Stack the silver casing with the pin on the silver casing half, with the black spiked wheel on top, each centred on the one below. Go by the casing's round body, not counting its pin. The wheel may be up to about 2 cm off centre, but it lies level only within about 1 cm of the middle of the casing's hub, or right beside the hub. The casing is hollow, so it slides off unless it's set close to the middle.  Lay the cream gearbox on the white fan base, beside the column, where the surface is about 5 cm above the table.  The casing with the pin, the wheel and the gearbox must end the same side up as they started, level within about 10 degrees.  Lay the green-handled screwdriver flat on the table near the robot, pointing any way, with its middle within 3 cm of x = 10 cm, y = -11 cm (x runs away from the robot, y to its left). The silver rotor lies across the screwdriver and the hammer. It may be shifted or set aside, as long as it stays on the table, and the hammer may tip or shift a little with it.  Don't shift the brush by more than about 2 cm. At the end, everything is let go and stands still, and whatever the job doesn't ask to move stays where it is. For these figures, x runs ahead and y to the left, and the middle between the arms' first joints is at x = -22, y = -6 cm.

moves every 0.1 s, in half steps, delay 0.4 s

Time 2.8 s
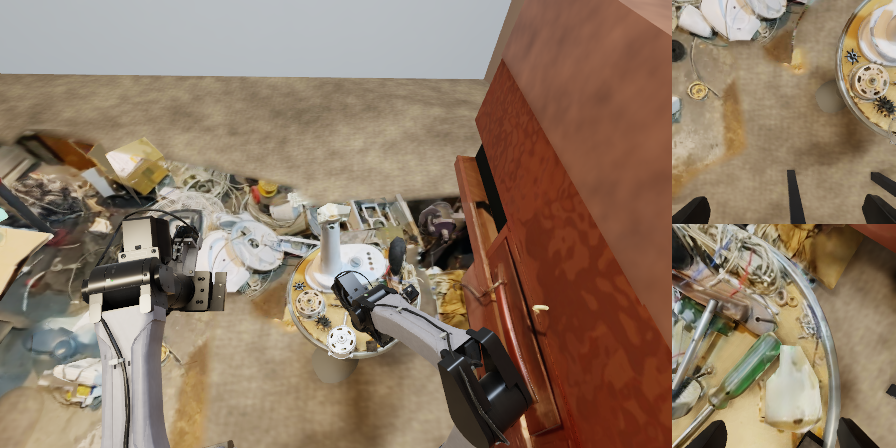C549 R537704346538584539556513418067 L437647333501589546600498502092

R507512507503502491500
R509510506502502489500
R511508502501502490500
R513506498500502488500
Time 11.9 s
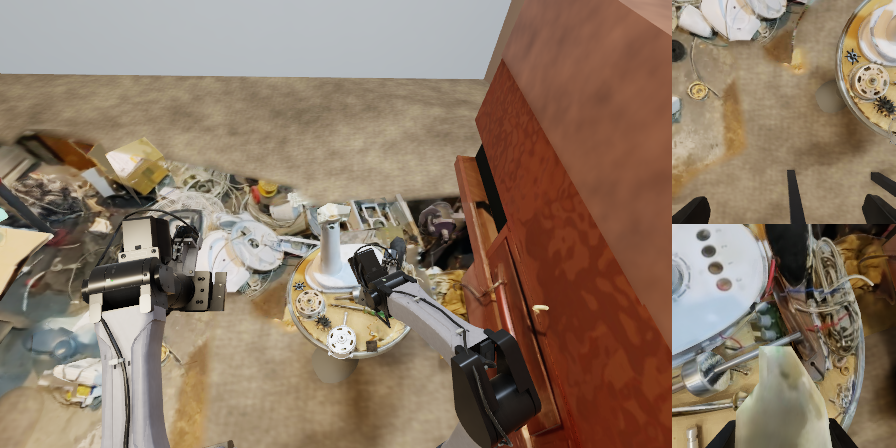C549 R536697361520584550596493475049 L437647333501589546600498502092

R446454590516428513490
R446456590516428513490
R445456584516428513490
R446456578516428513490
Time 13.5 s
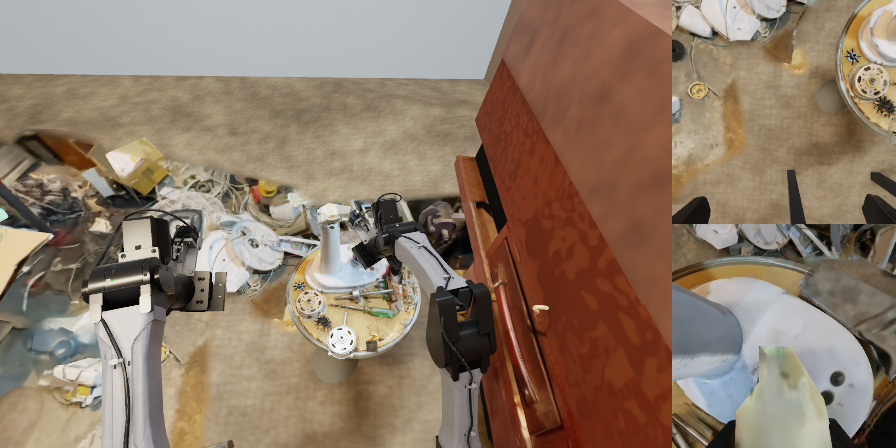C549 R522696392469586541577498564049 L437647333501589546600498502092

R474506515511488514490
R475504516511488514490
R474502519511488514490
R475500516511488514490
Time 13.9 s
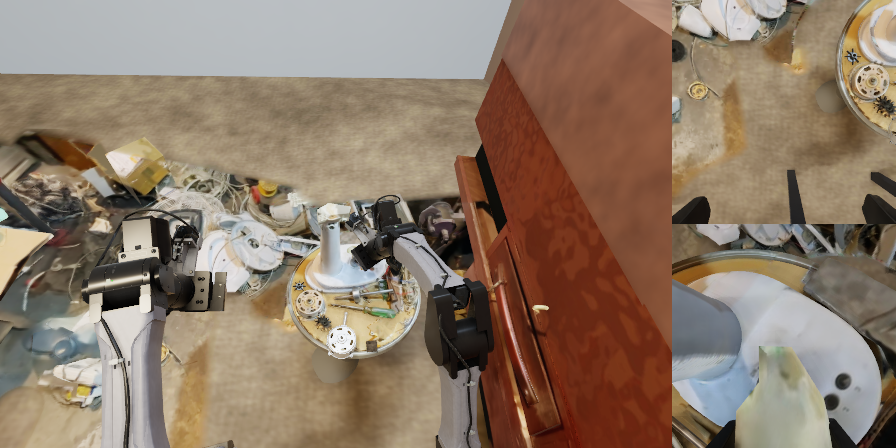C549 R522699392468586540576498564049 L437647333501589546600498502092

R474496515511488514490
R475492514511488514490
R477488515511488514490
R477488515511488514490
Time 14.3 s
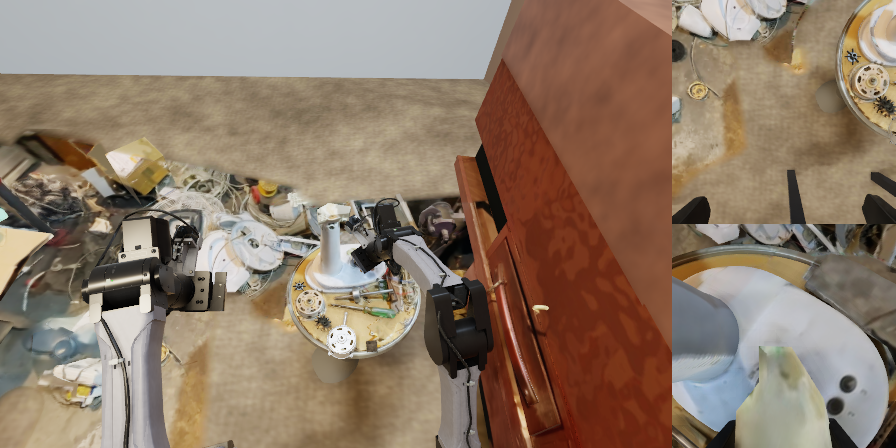C549 R522701393468586540576498564049 L437647333501589546600498502092

R475488514511488514490
R475488514511488514490
R475488514510488512490
R475486514510488512490
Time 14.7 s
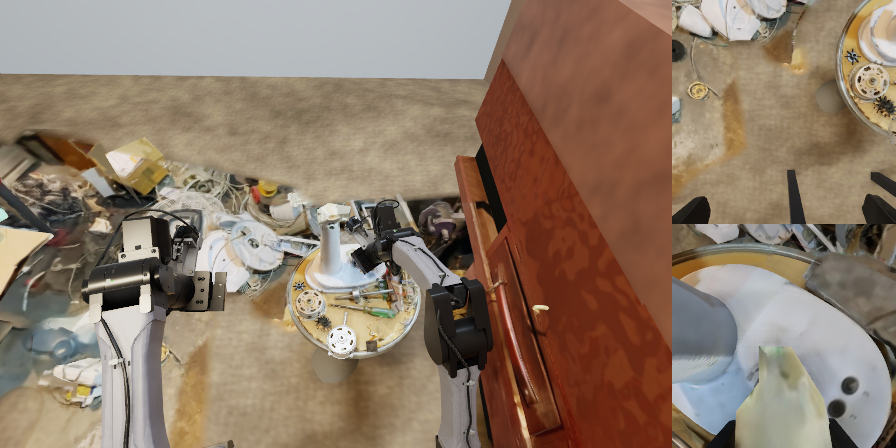C549 R522702393468586540576498564049 L437647333501589546600498502092

R475486514511488514490
R477486515511488514490
R477486515511488514490
R475486514510488512490
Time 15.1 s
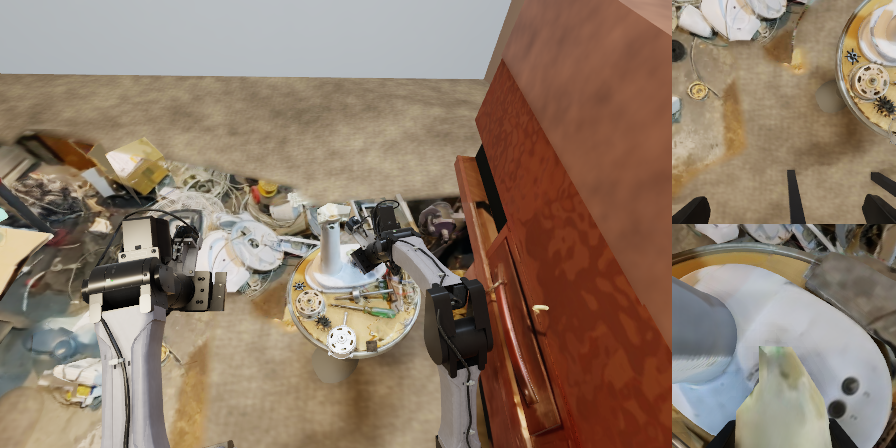C549 R522702393468586540576498564049 L437647333501589546600498502092

R475486514510488512490
R475486514510488512490
R475486514509488513490
R475486514510488512490
R478486514510490512490
R480486513510490512490
R482486512508490512490
R480488510508492512490
R482488509508492512490
R482488509507492510490
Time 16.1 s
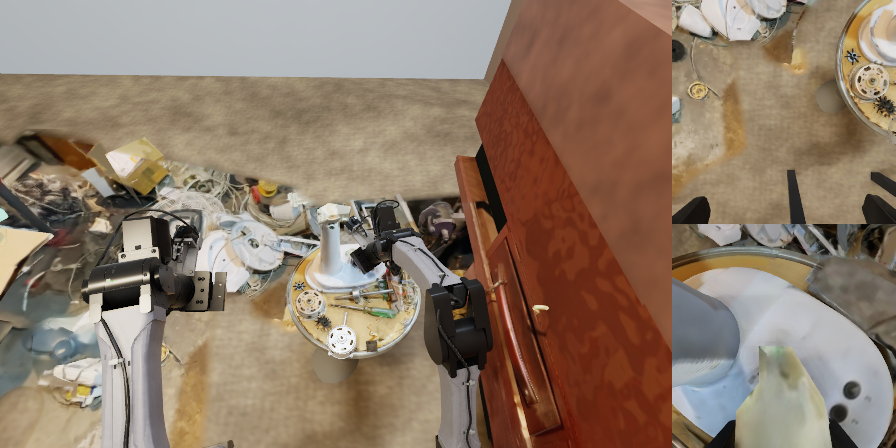C549 R521702393467585541576498565049 L437647333501589546600498502092

R483488511507492510490
R482488509507492510490
R482488509507492510490
R482488509507492510490
R482488509507492510490
R483488511507492510490
R485490510508494509490
R488492510507494507490
R490492507506496506490
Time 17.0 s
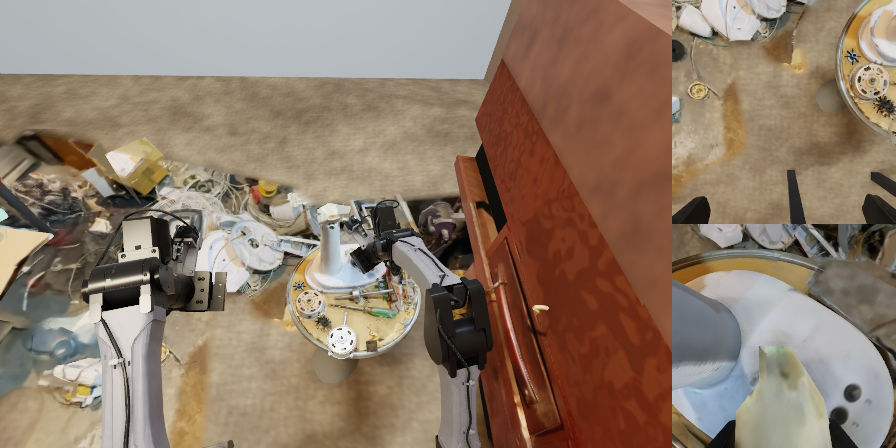C549 R521702393466585541575498566049 L437647333501589546600498502092

R493496504503496505490
R492504503
R492514503
R491520501499496503490
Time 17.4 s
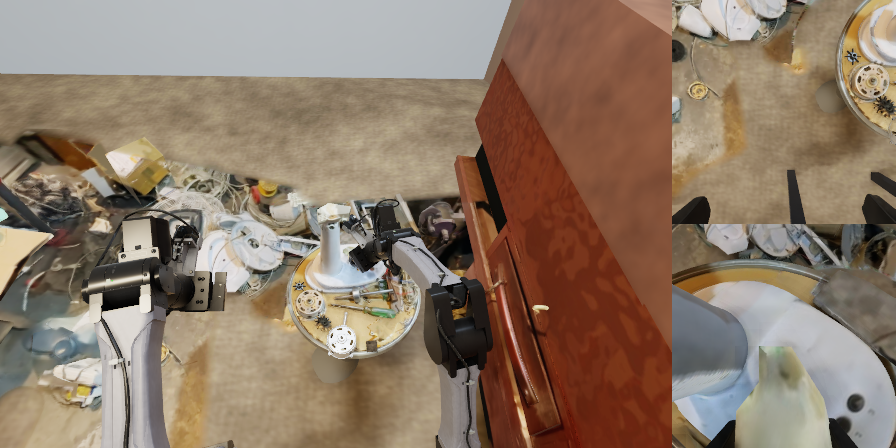C549 R519701394463583542574499567049 L437647333501589546600498502092

R491526501498496504490
R493520500
R494508502
R492500503502496503516
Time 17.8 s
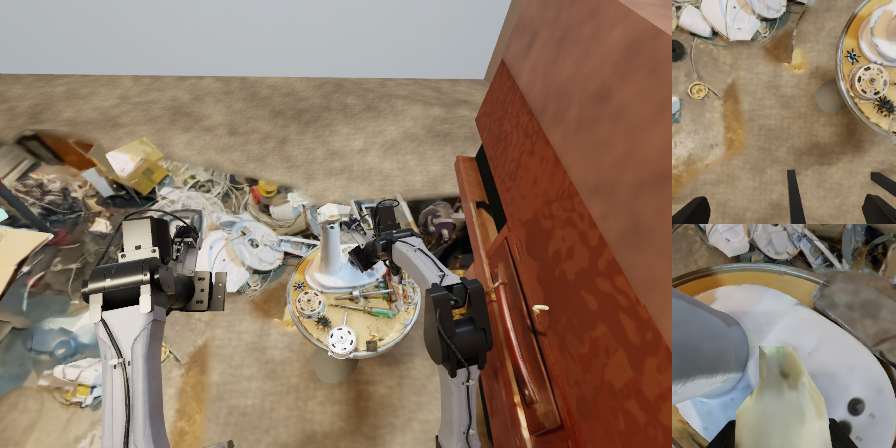C549 R519701394462583542574499568049 L437647333501589546600498502092

R494498502502496503516
R495498503502496503512
R495498503
R495498503
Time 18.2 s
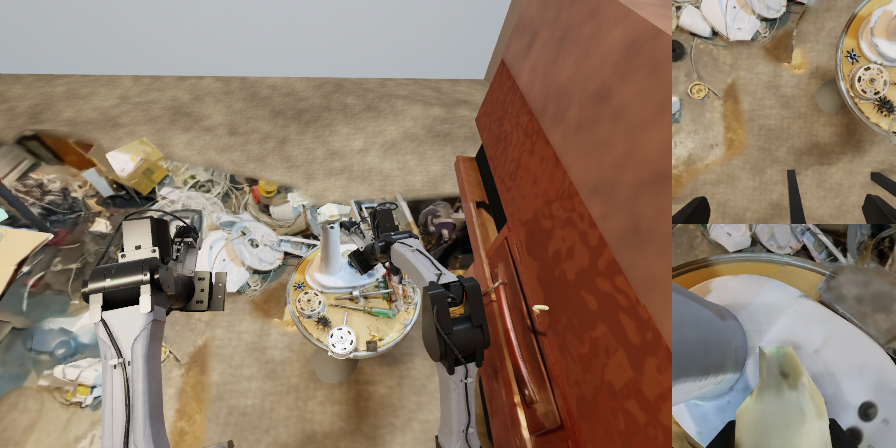C549 R519704394462584540573501568051 L437647333501589546600498502092

R495500503
R496484501
R499468498
R512436485
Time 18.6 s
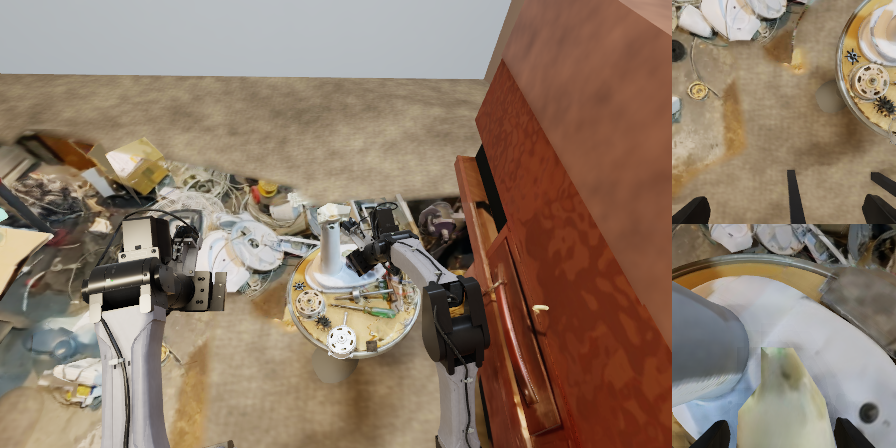C549 R518704394462583540573501569064 L437647333501589546600498502092

R524402475
R540394455
R553384442507500503500
R556390432509500503500
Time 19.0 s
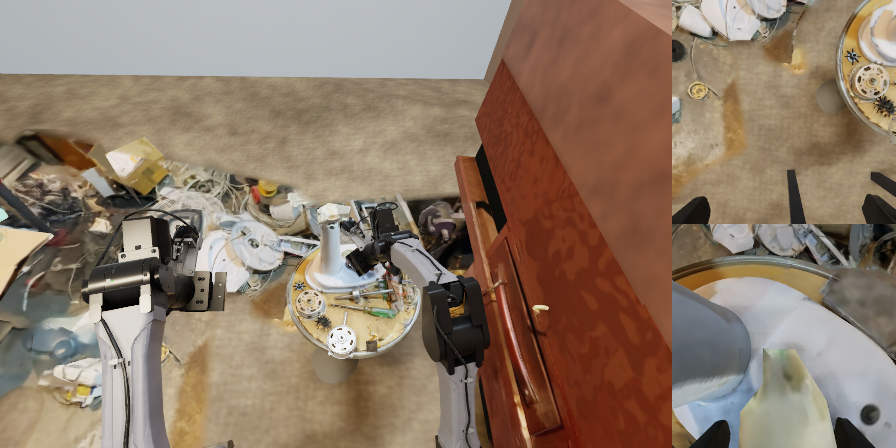C549 R518704393461583539572501569064 L437647333501589546600498502092

R542428411502508503528
R524460398495516503528
R511478421494516502515
R497480433497526502500
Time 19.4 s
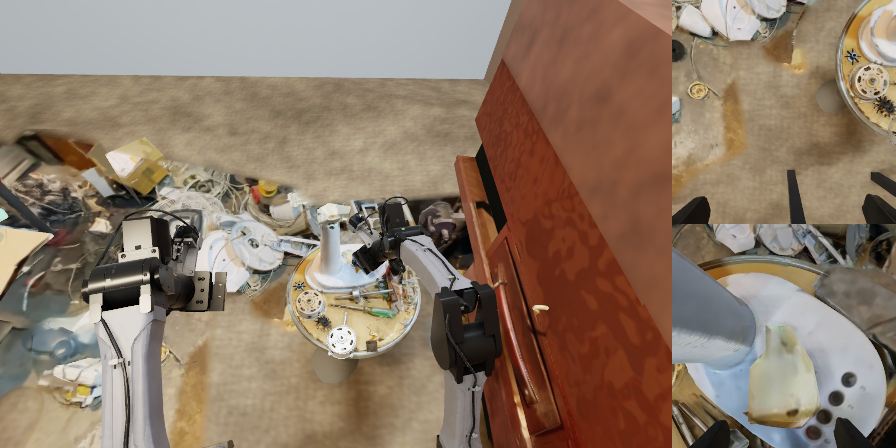C549 R523694389461583540573501569064 L437647333501589546600498502092

R481482434499536503500
R480486432499536503500
R479480438502542503500
R481478445505550504500
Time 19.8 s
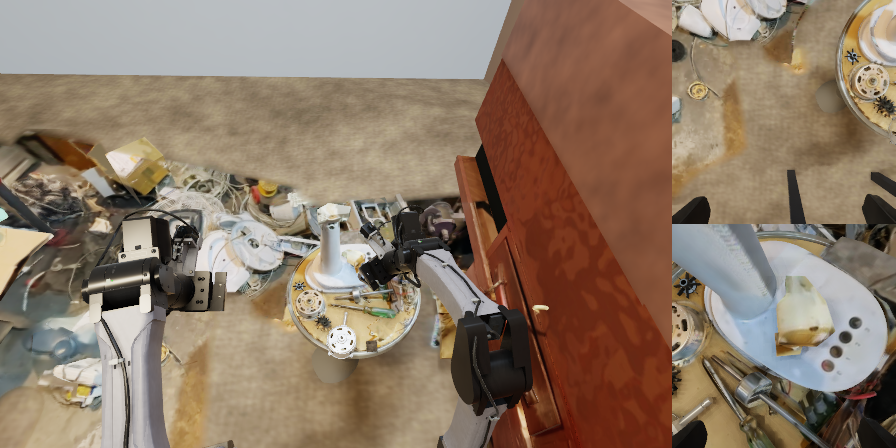C549 R528690376462584540576503565091 L437647333501589546600498502092

R484482450507548503500
R481486445505550504500
R484486446505552504500
R488486453507550503500
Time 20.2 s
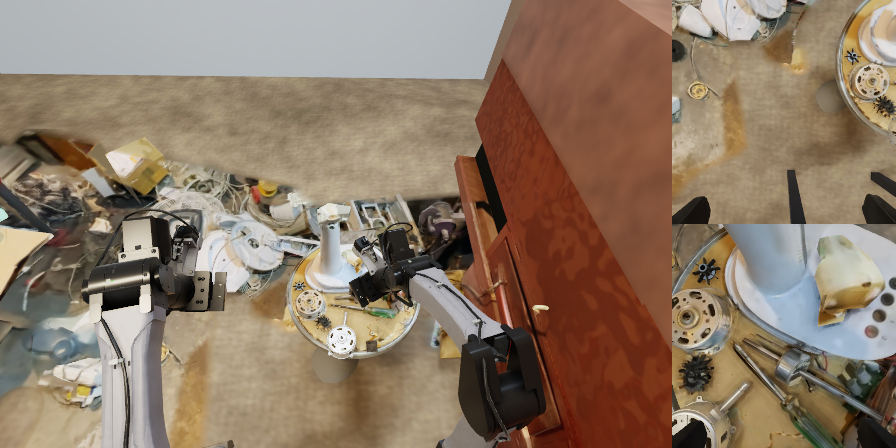C549 R523693364467586540583506556091 L437647333501589546600498502092

R488486448507552503500
R488488446507556503500
R492488448505552504500
R492498451505554504500
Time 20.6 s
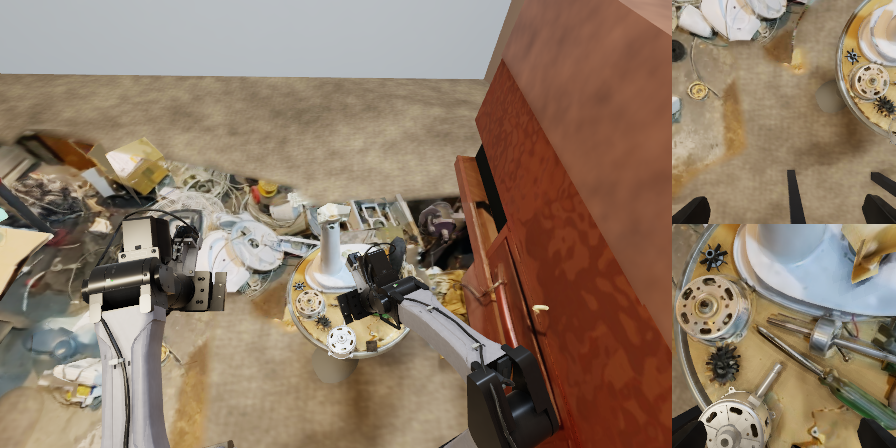C549 R517695353474587542591507541091 L437647333501589546600498502092

R499506455504556502500
R505508461503548501500
R511518481504536499500
R519526500505528497500
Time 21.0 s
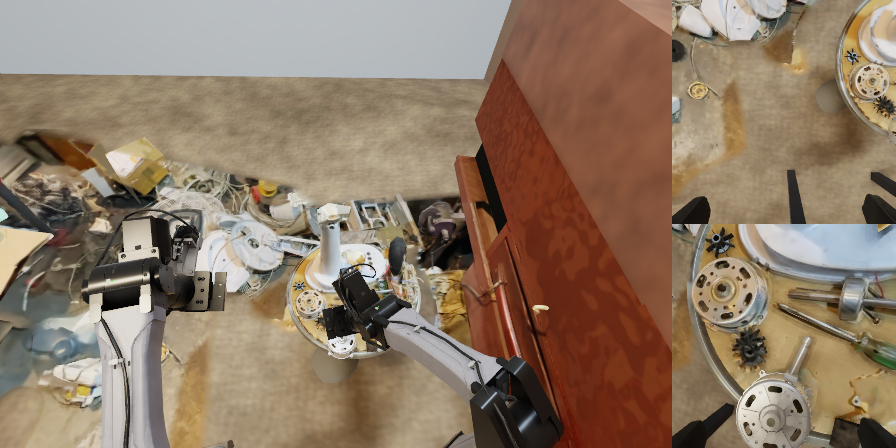C549 R510696343481587545596509525091 L437647333501589546600498502092

R518532505504520495500
R507530510507516496500
R504522509507512496500
R505512508508510497500
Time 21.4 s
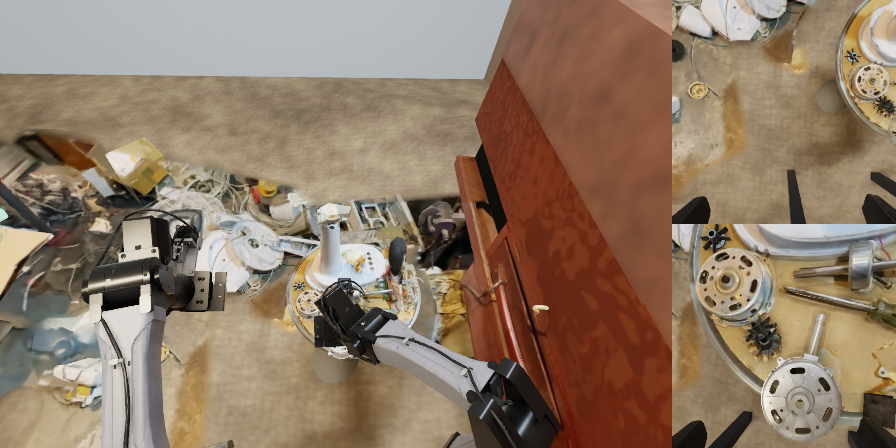C549 R507699338486587547599511509091 L437647333501589546600498502092

R507508510508510497500
R508510509508510497500
R508514512507510496500
R509516511507508496500
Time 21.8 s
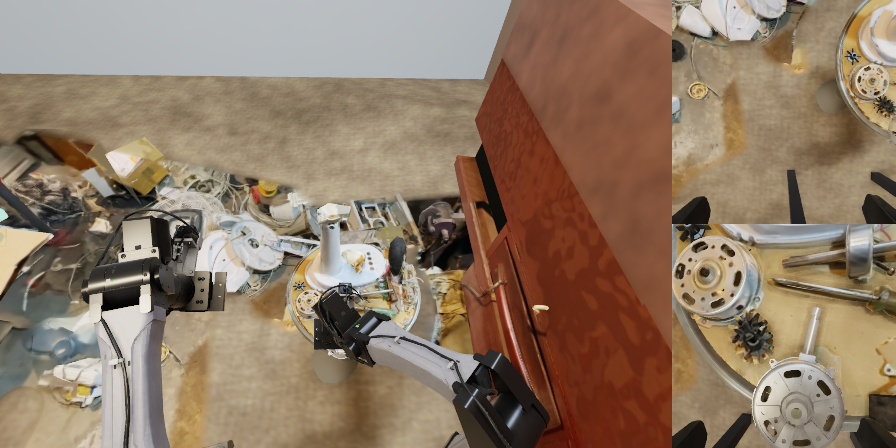C549 R507704338488588546599510506091 L437647333501589546600498502092

R510512508507508496500
R512506507507508496500
R513502506507508496500
R513500506507508496500
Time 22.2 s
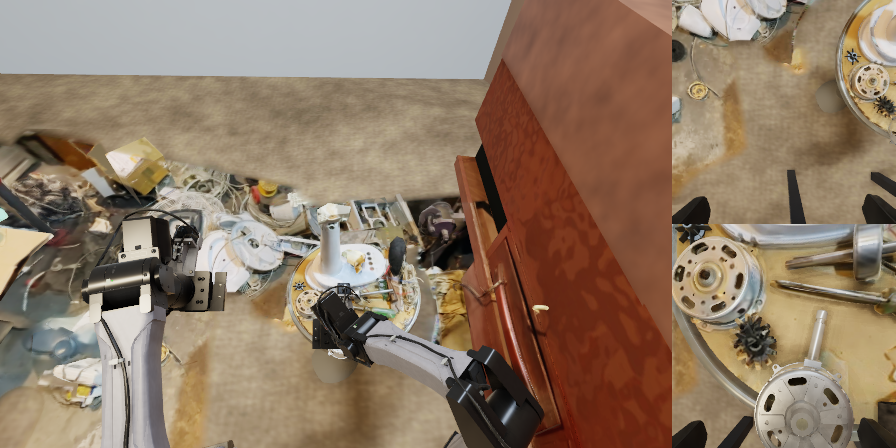C549 R505706339488588547599511506091 L437647333501589546600498502092

R515500505506508494500
R516500502506508494500
R517500504506508494500
R516500502506508494500
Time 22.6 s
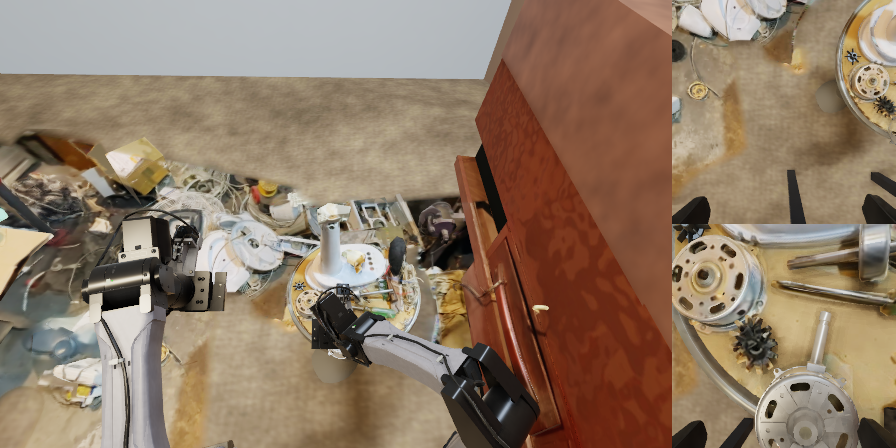C549 R505707340487587547599511506091 L437647333501589546600498502092

R516500502506508494500
R516500502506508494500
R517500504506508494500
R517500504506508494500
R513500501504508495500
R512500500504506495500
R512500500503506498500
R510500501503506498500
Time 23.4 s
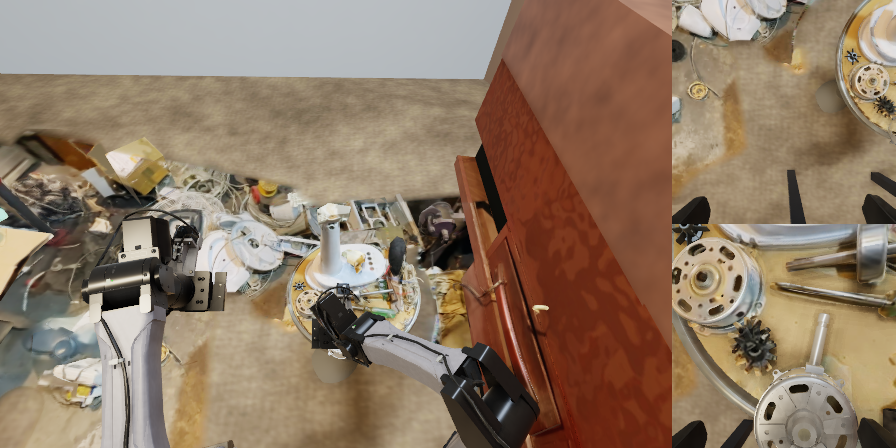C549 R505707340488587548599510506091 L437647333501589546600498502092

R510500501503506498500
R510498501503506498500
R510498501503506498500
R508498502503506498500
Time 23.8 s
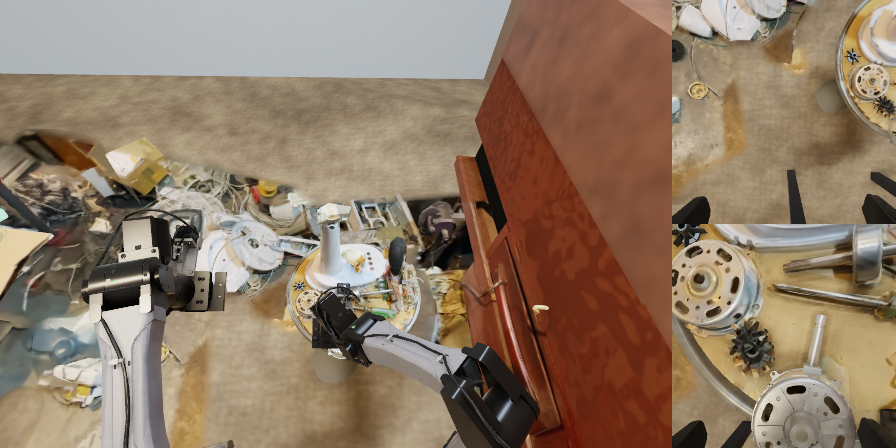C549 R506707340489587548599510505091 L437647333501589546600498502092

R510498501503506498500
R508498502503506498500
R508498502503506498500
R508498502503506498500
R508498502503506498500
R510498501503506498500
R507498500503504498500
R506500498
R504498499
R504498499
R503496501
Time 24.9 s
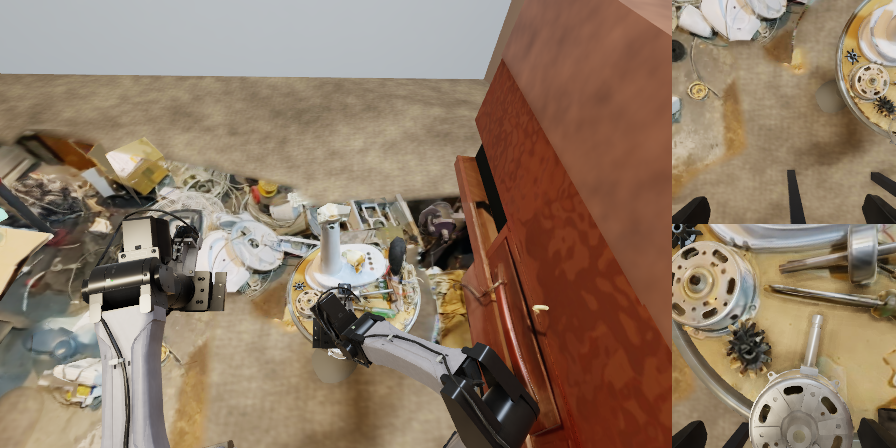C549 R506707340490587549599509503091 L437647333501589546600498502092

R503496501
R503508498499502496500
R504520495498502494500
R506540491492502488500
R510554489490502485500
R512554490490502485500
R511544491492502488500
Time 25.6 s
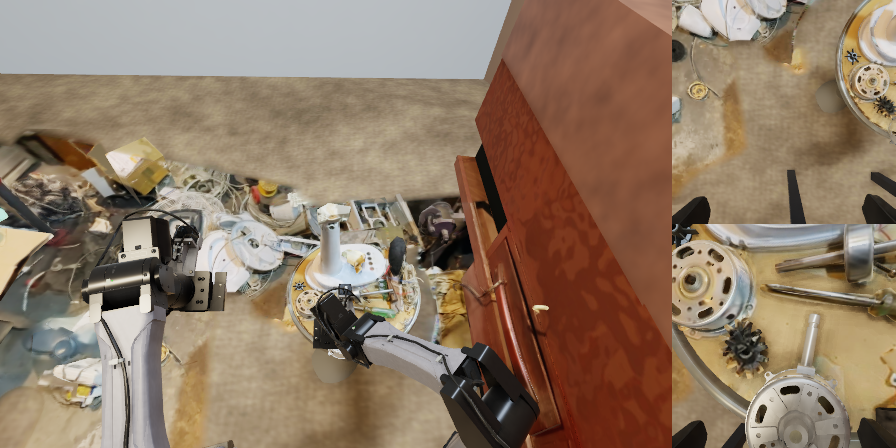C549 R507708340491587548600509503091 L437647333501589546600498502092

R510530493495502492500
R508524495496502493500
R507516496498502494500
R507510496
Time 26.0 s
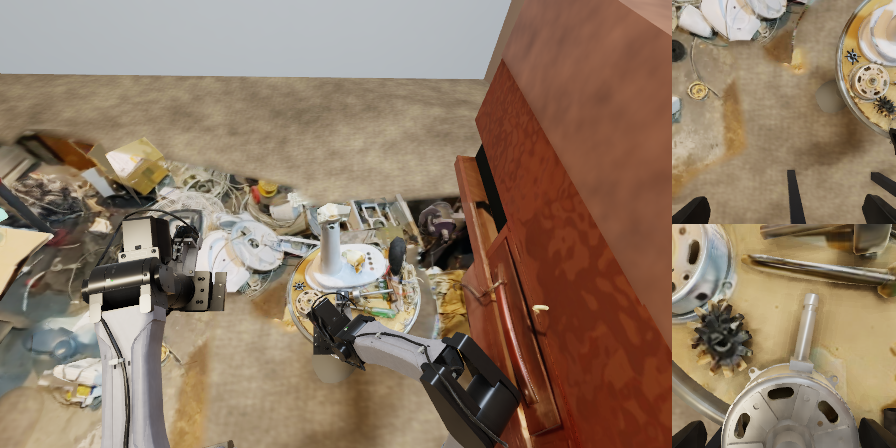C549 R508716338497590543600502503091 L437647333501589546600498502092

R506504498499502496477
R506502498501500497477
R506502498499500496487
R505502497501500497492
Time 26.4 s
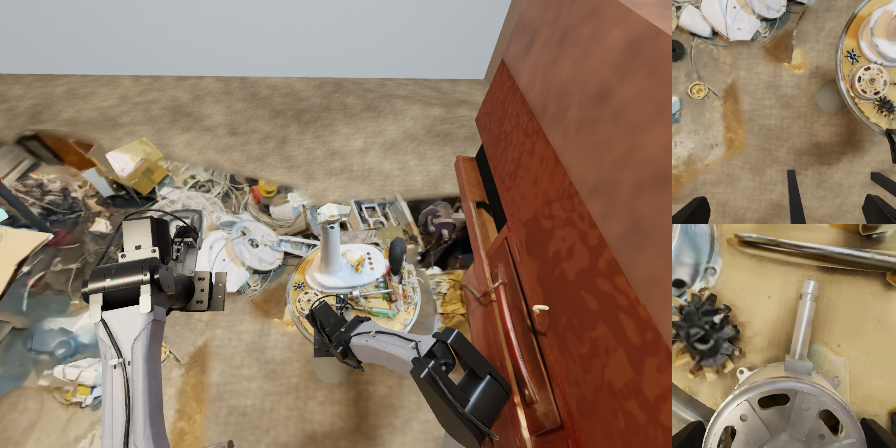C549 R508719338499591541600500502091 L437647333501589546600498502092

R505502497501500497492
R505502497501500497492
R506484498
R505468497
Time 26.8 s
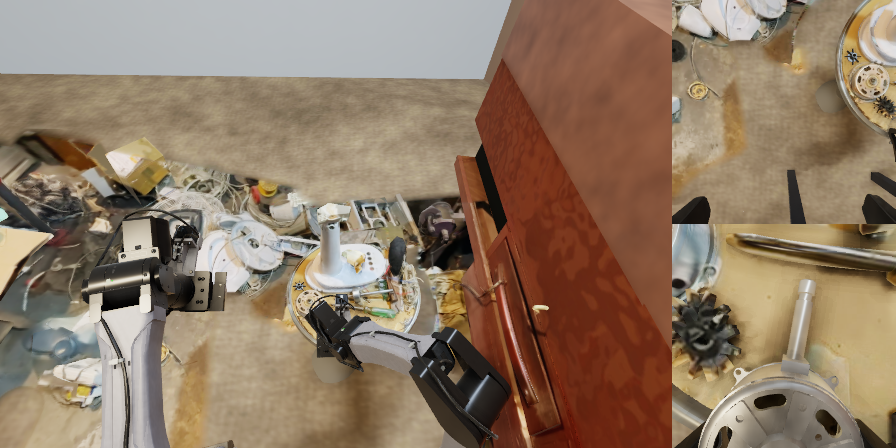C549 R508719338500591541600500502076 L437647333501589546600498502092

R503426501
R497386507499500498490
R480368528501490502490
R466370543505480504490
R462408551503466501490
R460442552499458498490
R467472548495460496490
R458488553494456494490
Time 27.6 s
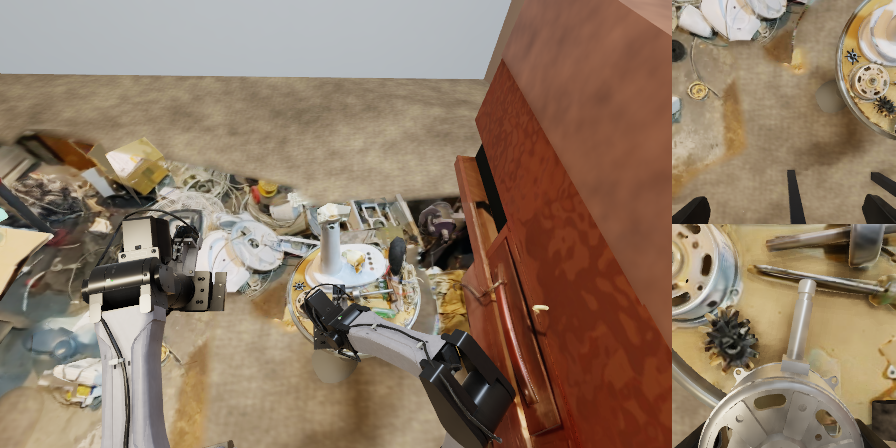C549 R505708341499591542600499503076 L437647333501589546600498502092

R451486556495454496490
R447478558498456501490
R445478562499452503490
R450482559499452503490
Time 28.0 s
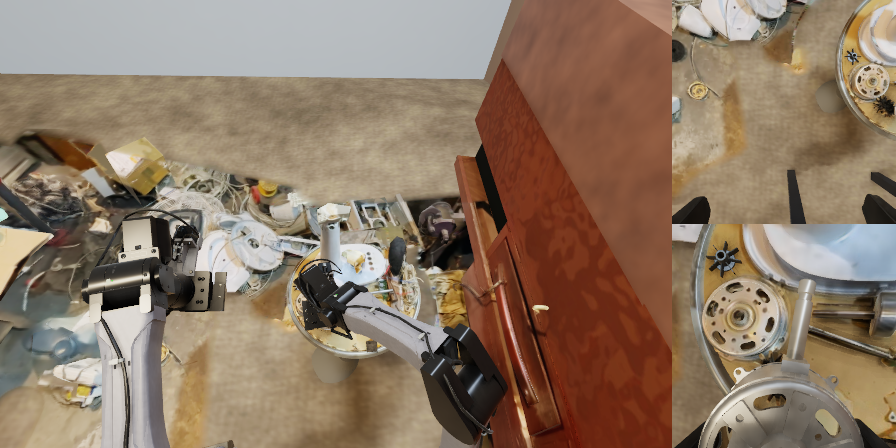C549 R498700350492590543598499519076 L437647333501589546600498502092

R456488553499454503490
R470502534497466502490
R480512518497478502490
R484514513498486504490
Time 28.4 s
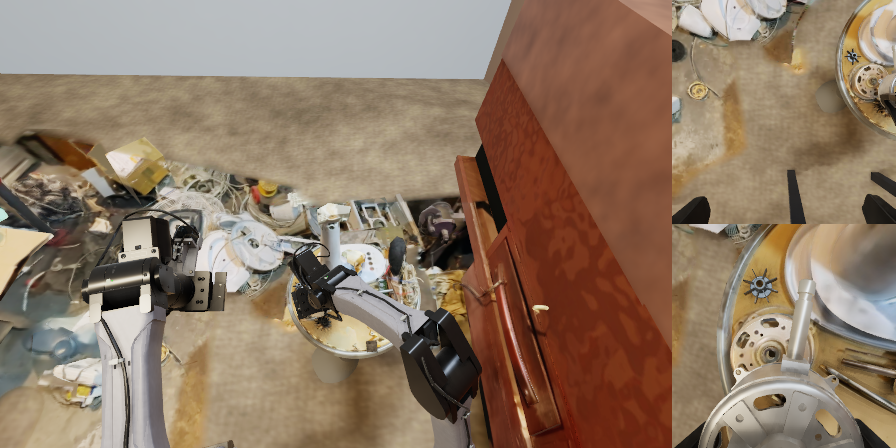C549 R489700360484590540592498539076 L437647333501589546600498502092

R485510514499490506490
R485502514503492508490
R485500517503492508490
R487502516504494509490
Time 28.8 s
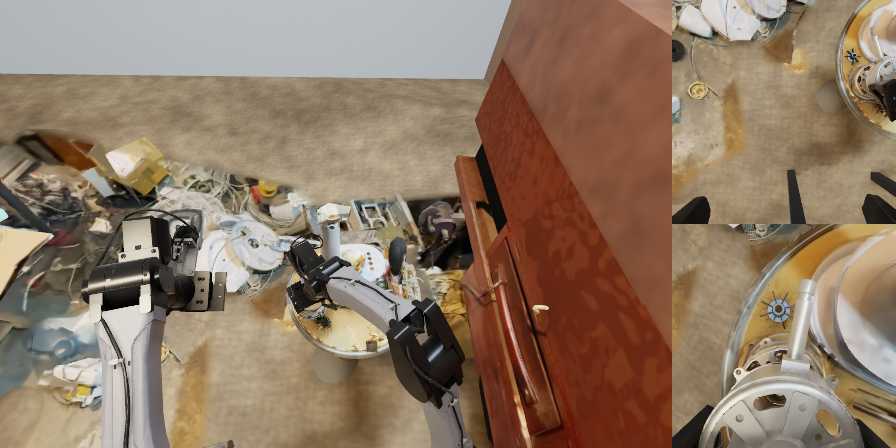C549 R487705364482591537587497549076 L437647333501589546600498502092

R489510512503494508490
R490514511500494507490
R492516510500494507490
R492508510500494507490
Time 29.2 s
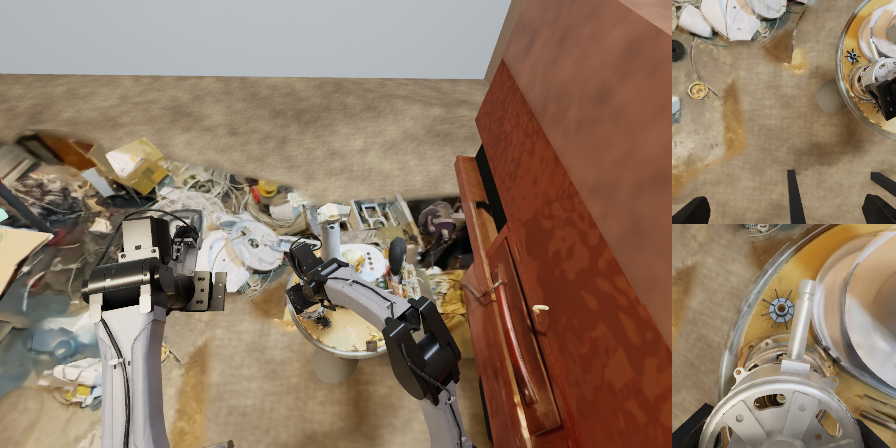C549 R486706364482591537587497550076 L437647333501589546600498502092

R494502509502494506490
R492496510502494506490
R492496510502494506490
R494498509499494506490
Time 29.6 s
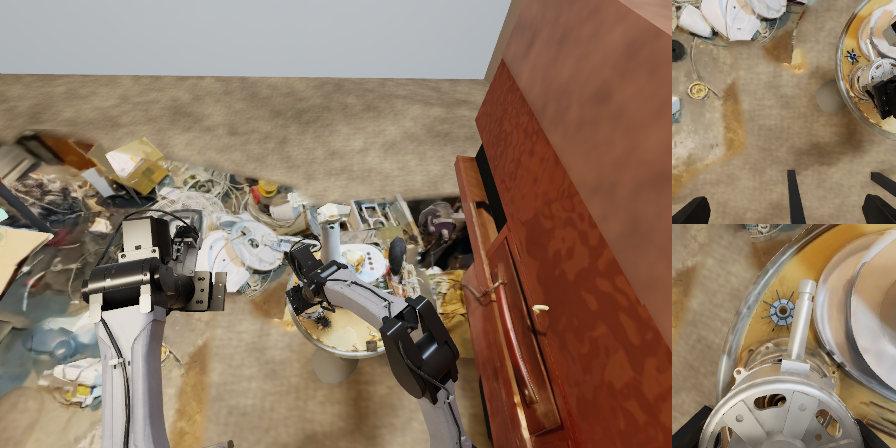C549 R486709364481591537587497550076 L437647333501589546600498502092

R494498509499494506490
R494496509499494506490
R494496509502494506490
R494494509502494506490
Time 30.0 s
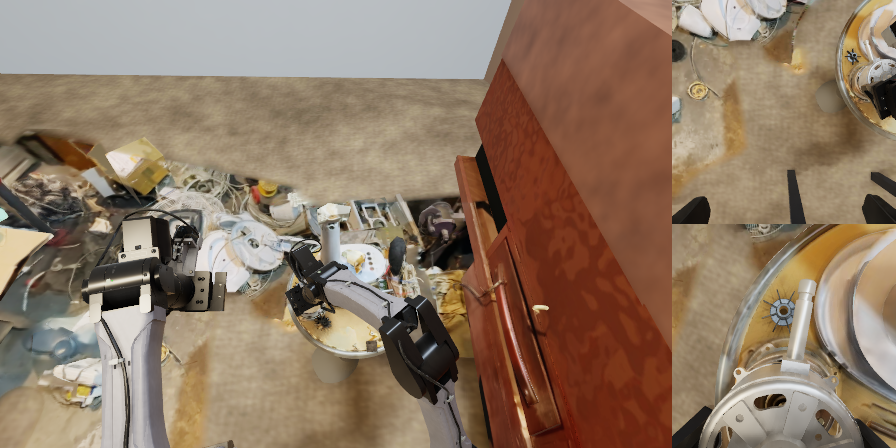C549 R486709365481591537587498550076 L437647333501589546600498502092

R494494509502494506490
R494492509502496506490
R494494509500496507490
R494494509499496506490
R494494509499496506490
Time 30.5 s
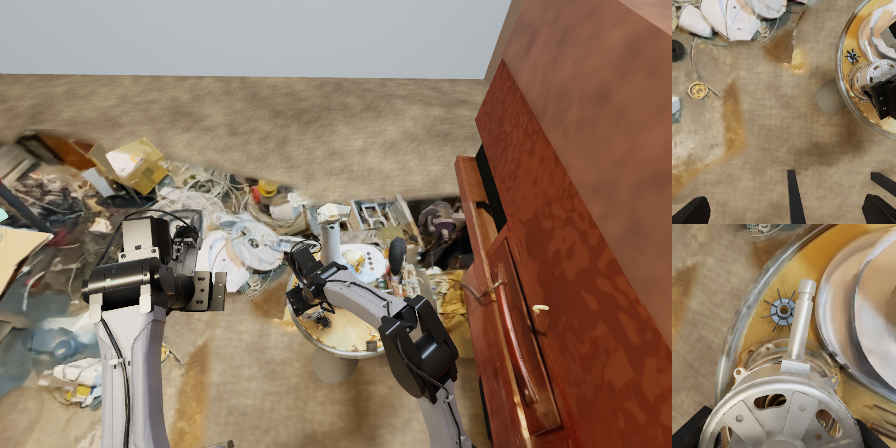C549 R486709365481591537586497550076 L437647333501589546600498502092

R494492509500496507490
R494492509502496506490
R494492509502494506490
R494492509500496507490
R494492509500496507490
R494492509500496507490
R494492509502496506490
R494492509502496506490
R497492509501496504490
R497492509501496504490
R495492508501496504490
R497498509501496504490
R497504509498494504490
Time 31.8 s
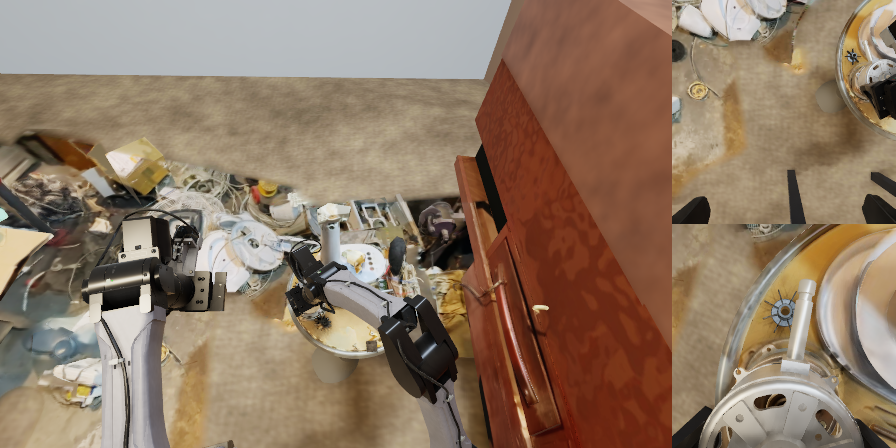C549 R485709365481591537586498550076 L437647333501589546600498502092

R498512511498494504490
R498516511497494502490
R498516511498494504490
R495512510498494504490
R495506510501494504490
R495506508
R497506507499496503517
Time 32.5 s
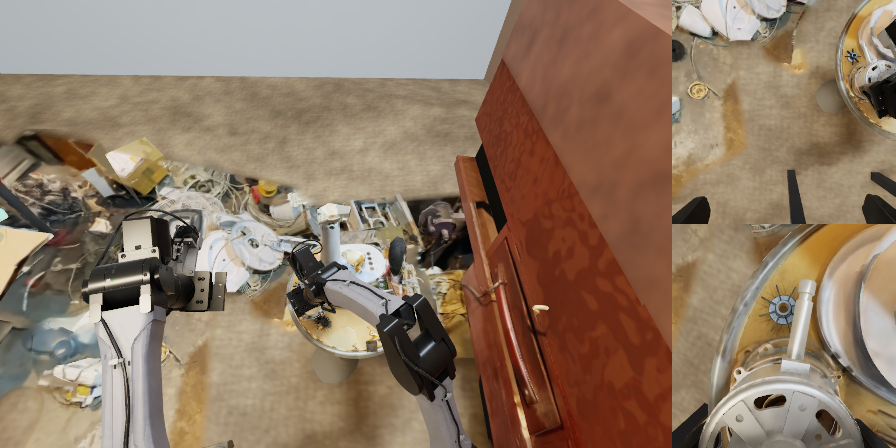C549 R486712365481592535586499551076 L437647333501589546600498502092

R499506506498496501517
R498506504497496502512
R499506503
R499504503
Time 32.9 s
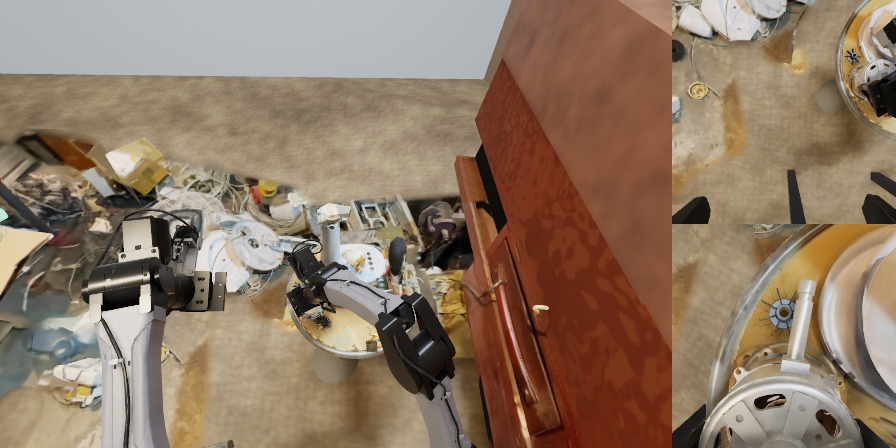C549 R485712366480591535586499552079 L437647333501589546600498502092

R501504504
R503486501
R504470495
R510432486
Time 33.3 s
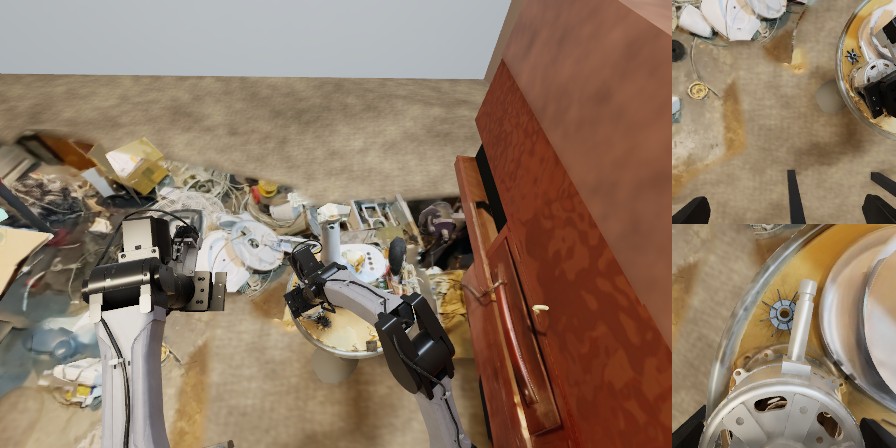C549 R485713366480591535586499552091 L437647333501589546600498502092

R515392476
R528380458503488505500
R535378444511480510500
R534408447509480511500
R538462442510474508500
R534500447511468510500
R536514445511466510500
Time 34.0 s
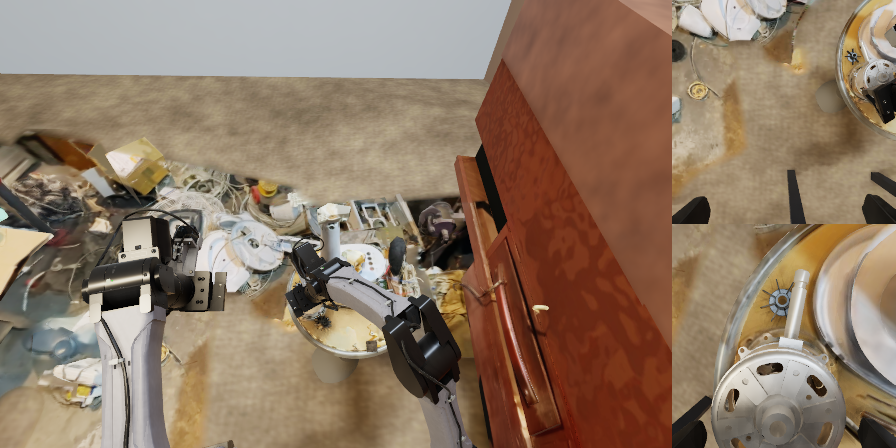C549 R488705363480592534585499553091 L437647333501589546600498502092

R509504477513474513473
R482490509518482517473
R474492522515488516485
R478498517510492512500
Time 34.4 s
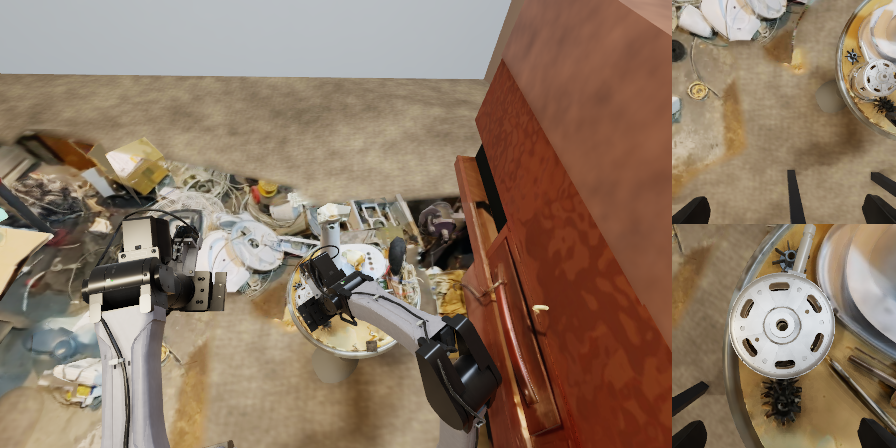C549 R496703351476591533579498562091 L437647333501589546600498502092

R484504513507492510500
R488504508504494507500
R491512504501494504500
R492516505499494503500
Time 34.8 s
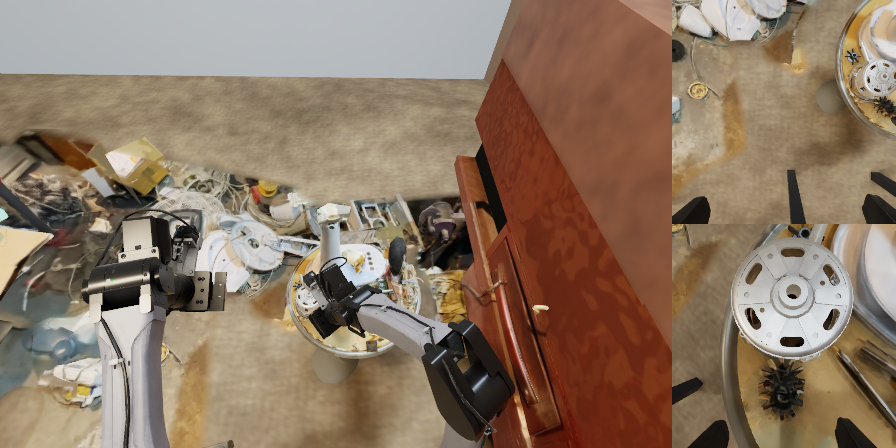C549 R497706350471589536574498567065 L437647333501589546600498502092

R490520507499494503500
R490520507499494503500
R492518505499494503500
R492512503499496503500
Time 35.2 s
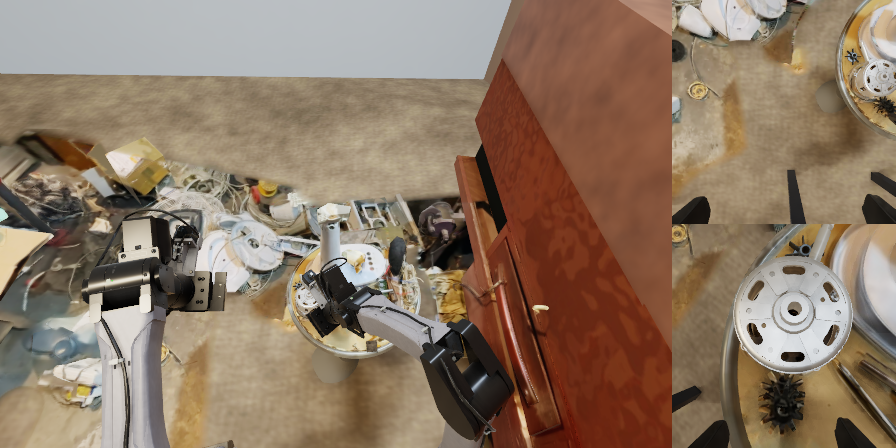C549 R495707352469587538574497567065 L437647333501589546600498502092

R494506502499496503500
R494504499498496504500
R496504498498496504500
R496504498498496504500
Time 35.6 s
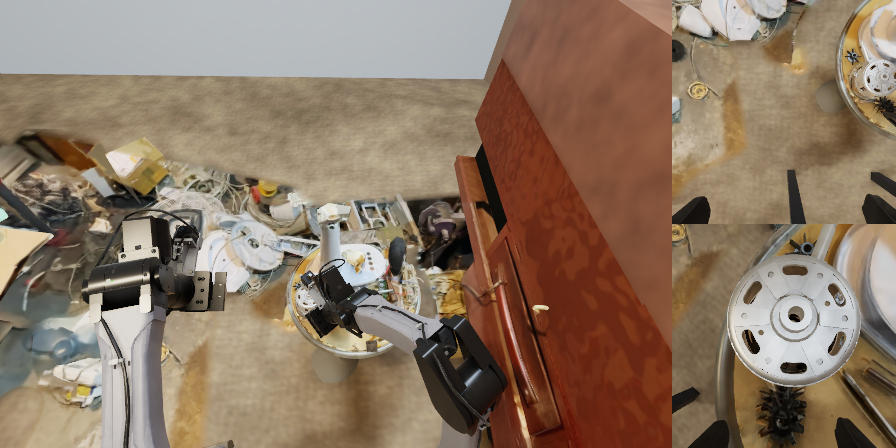C549 R495709352469587538574497567065 L437647333501589546600498502092

R496504498498496504500
R498504497
R498504497498496504500
R499504498
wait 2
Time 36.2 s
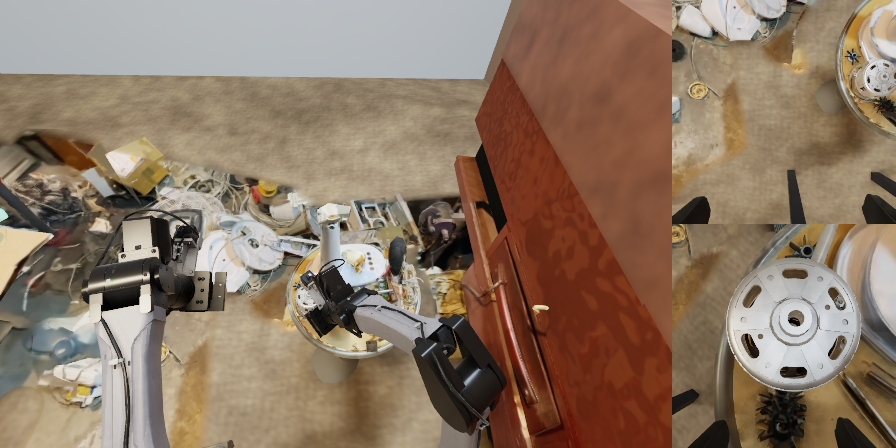C549 R494709353468587538574498568065 L437647333501589546600498502092

hold
R500514500497498499500
R498524501494498499500
R501544497491498494500
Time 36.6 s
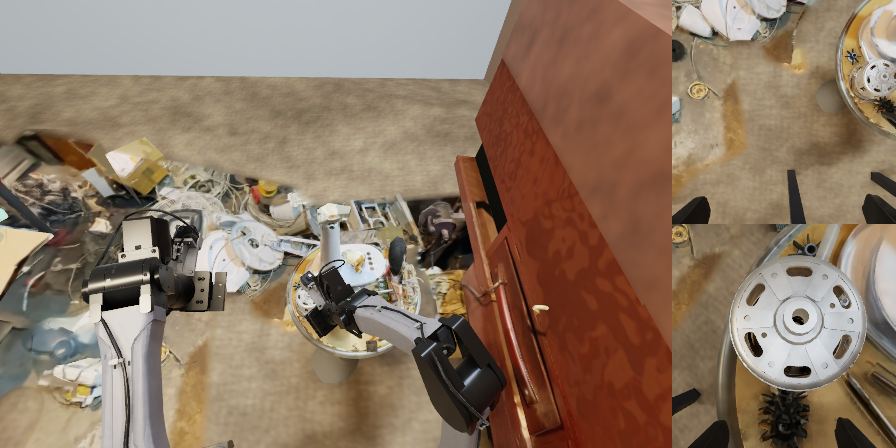C549 R494710352467587538573498568065 L437647333501589546600498502092

R502554496488500493500
R502548496490500492500
R502538496492500495500
R500522500495500496500
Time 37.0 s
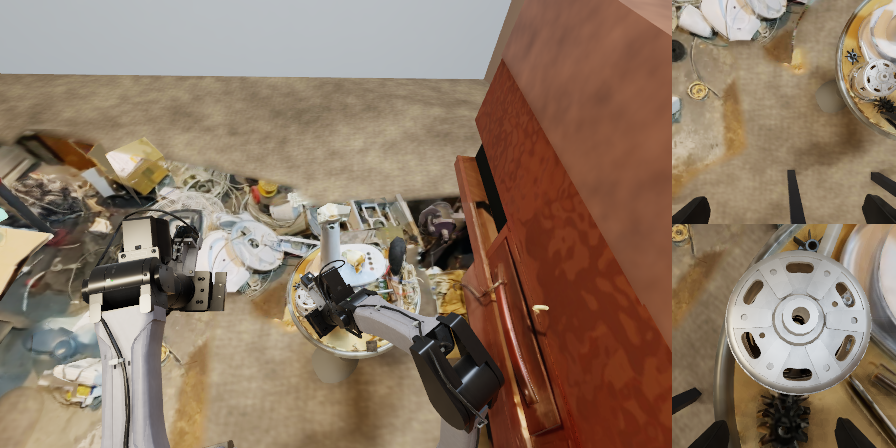C549 R494712352468587536573499568065 L437647333501589546600498502092

R500514500
R498508501
hold
R498502501497500499463
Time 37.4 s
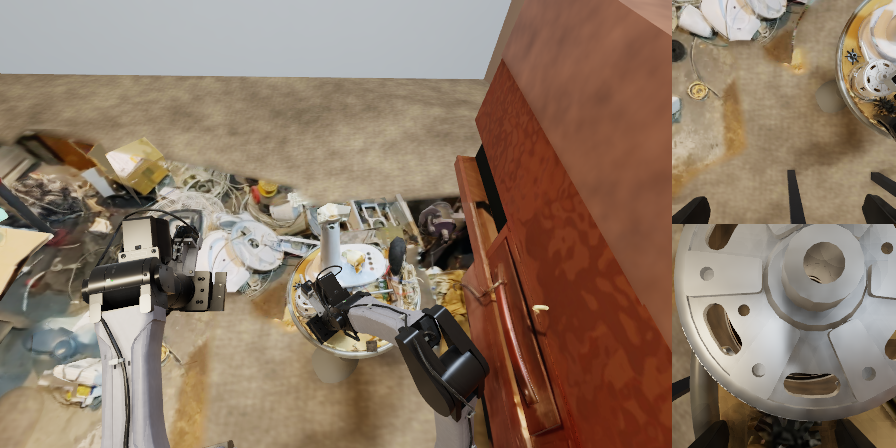C549 R495720351472591531573500568065 L437647333501589546600498502092

R500502500497500499463
R500502500497500499480
R501502502499500498490
R500502500499500498490
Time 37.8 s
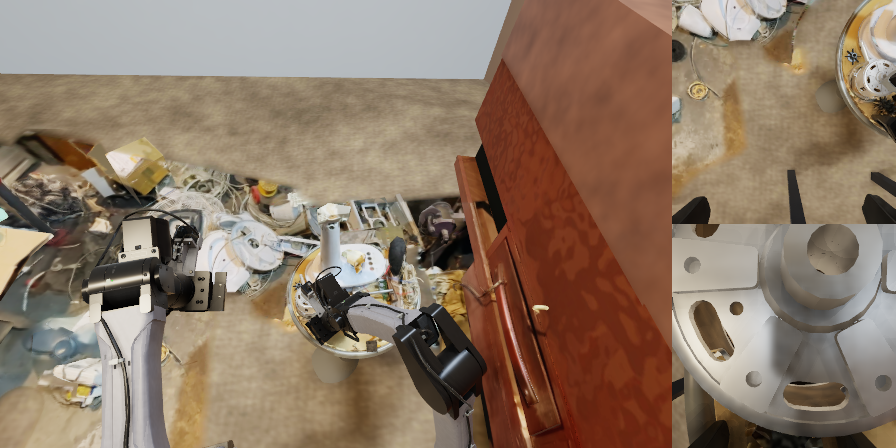C549 R495721351472591530573500568056 L437647333501589546600498502092

R501502502499500498490
R506490494
R512480485
R516454480499504498490
R520430472499506498490
R518390476500510500490
R514360481502514499490
R501348502500520500490
